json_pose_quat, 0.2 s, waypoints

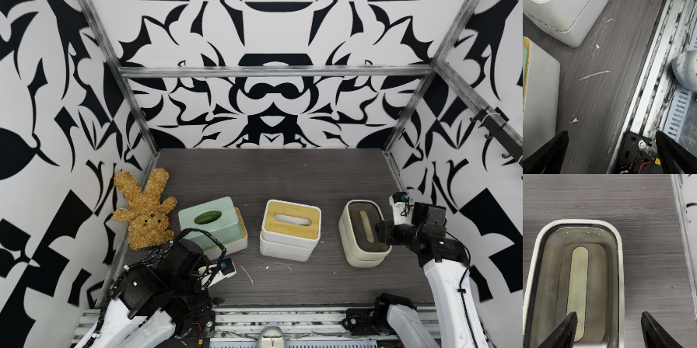R 234 -339 177, 62 -3 -78, -1 -100 2, 62. L 76 191 145, 20 -49 -85, -94 -34 -2, 90. Camera -120 70 886, 63 -1 -78, -1 -100 1
{"right": {"position": [0.234, -0.339, 0.177], "rotation": [0.012, 0.944, -0.003, 0.328], "gripper": 0.062}, "left": {"position": [0.076, 0.191, 0.145], "rotation": [0.149, 0.786, -0.554, 0.229], "gripper": 0.090}}

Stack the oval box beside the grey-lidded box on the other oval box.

{"right": {"position": [0.190, -0.331, 0.204], "rotation": [-0.003, 0.951, 0.012, 0.308], "gripper": 0.090}, "left": {"rotation": [0.149, 0.786, -0.555, 0.229]}}
